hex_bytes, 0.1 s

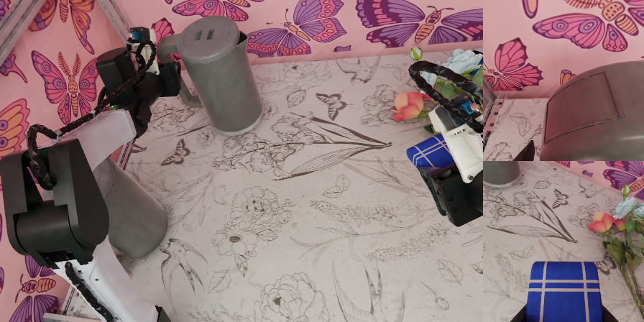R 174 475 262, -22 61 76, 93 -9 35, 52. L -297 521 623, 17 36 92, 98 -1 -18, 45. Camera 700, -20 82 54, 97 23 0

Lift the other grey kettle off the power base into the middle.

800800800800800800E2D8127FF8057EC803808FFF
